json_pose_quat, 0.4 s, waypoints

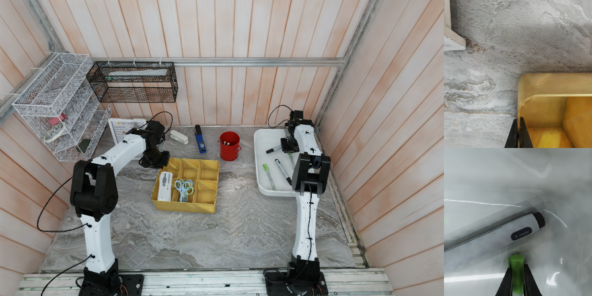R 559 -400 19, 25 -12 -96, 1 -99 12, 12. L 439 199 73, 19 -3 -98, -9 -100 1, 3. Camera -124 -59 878, 64 -1 -77, -1 -100 0
{"right": {"position": [0.559, -0.400, 0.019], "rotation": [0.060, 0.990, 0.012, 0.127], "gripper": 0.012}, "left": {"position": [0.439, 0.199, 0.073], "rotation": [0.009, 0.994, -0.045, 0.096], "gripper": 0.003}}

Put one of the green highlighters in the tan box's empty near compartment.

{"right": {"position": [0.557, -0.397, 0.044], "rotation": [0.060, 0.988, 0.008, 0.139], "gripper": 0.000}, "left": {"position": [0.433, 0.201, 0.069], "rotation": [0.002, 0.995, -0.051, 0.086], "gripper": 0.000}}
